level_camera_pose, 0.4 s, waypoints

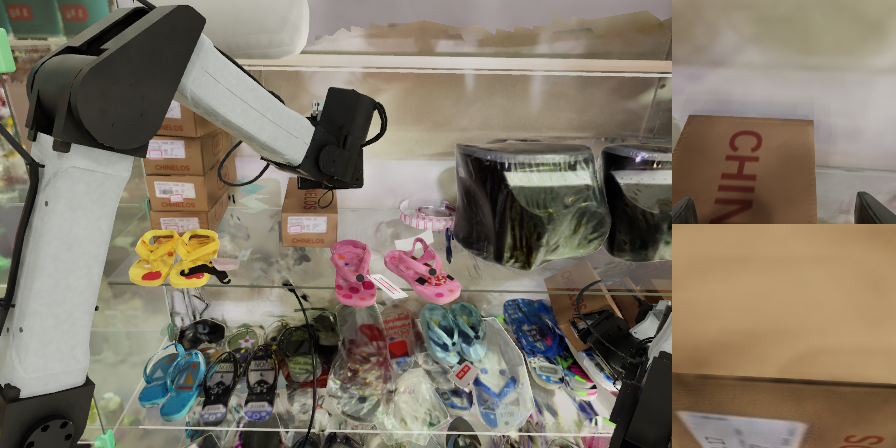R 463 486 635, -10 27 96, 66 74 -14, 60. L -13 219 738, -11 31 95, 99 0 11, 61. Camera 336, 1 40 92, 100 -2 0
R616621409490527596566574486060 L497555435489531595599500511061

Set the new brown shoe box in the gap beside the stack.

R617621410490527596566574486052 L495554435484529594599501517059
